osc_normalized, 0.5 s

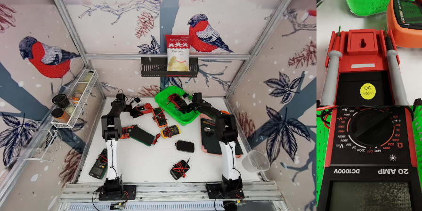R 596 -150 42, 55 41 -73, 58 -82 -2, 89. L 567 222 40, 28 -77 -57, -93 -37 3, 89. Camera -91 91 887, 64 -2 -77, -1 -100 1

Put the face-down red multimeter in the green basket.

[0.010, -0.009, -0.079, -0.004, 0.001, -0.003, -0.08, -0.002, 0.002, 0.000, 0.000, 0.000, 0.000, -1.00]
